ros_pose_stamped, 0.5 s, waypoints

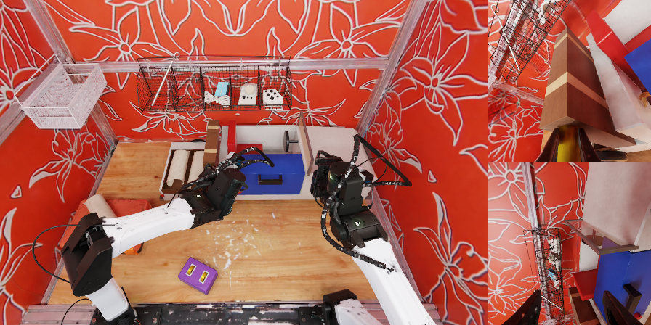R 334 -261 326, 96 1 -28, -28 -1 -96, 62. L 386 61 243, 93 27 -26, -2 -65 -76, 18. Camera -127 -54 874, 65 1 -76, 0 -100 -1
right_pose: {position: {x: 0.3341, y: -0.2615, z: 0.3264}, orientation: {x: -0.569, y: 0.563, z: -0.423, w: 0.425}}
right_gripper: {position: 0.0616}
left_pose: {position: {x: 0.3857, y: 0.0613, z: 0.2434}, orientation: {x: -0.756, y: 0.241, z: -0.505, w: 0.339}}
left_gripper: {position: 0.0183}

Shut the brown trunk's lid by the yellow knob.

right_pose: {position: {x: 0.3341, y: -0.2616, z: 0.3259}, orientation: {x: -0.568, y: 0.560, z: -0.428, w: 0.424}}
right_gripper: {position: 0.0624}
left_pose: {position: {x: 0.3857, y: 0.0813, z: 0.2484}, orientation: {x: -0.783, y: 0.193, z: -0.530, w: 0.263}}
left_gripper: {position: 0.0121}
